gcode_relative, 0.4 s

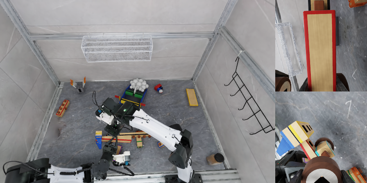R 228 75 206, 6 37 -93, 86 -49 -15, 51. L 205 66 131, 93 -33 -14, -10 16 -98, 31. Camera -67 -30 912, 61 -4 -79, -5 -100 2

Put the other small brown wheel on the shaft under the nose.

T1 G91 G1 X-0.1 Y2.1 Z-7.5 A0.5 B-0.3 C0.2 S10.2
T2 G91 G1 X0.0 Y0.0 Z0.0 A0.0 B0.0 C0.0 S0.0
